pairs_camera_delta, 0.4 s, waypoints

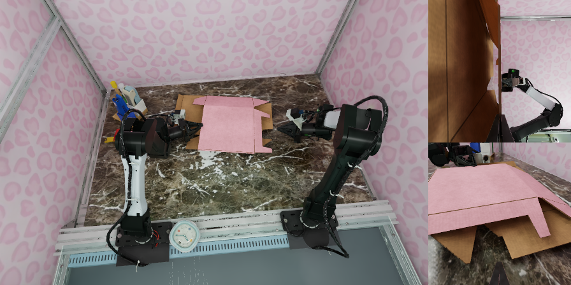R 286 -58 978, -87 -5 49, 33 -80 50, 0. L -61 -75 999, 94 -30 17, -2 -53 -85, 2. Camera 869, -3 -52 -85

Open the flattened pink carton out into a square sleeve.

R: position x=+0 y=+1 z=+5 rotation rx=+0.4 ry=+1.9 rz=-1.2 | L: position x=+1 y=+3 z=-1 rotation rx=+2.2 ry=+1.7 rz=+1.9 grip=-2
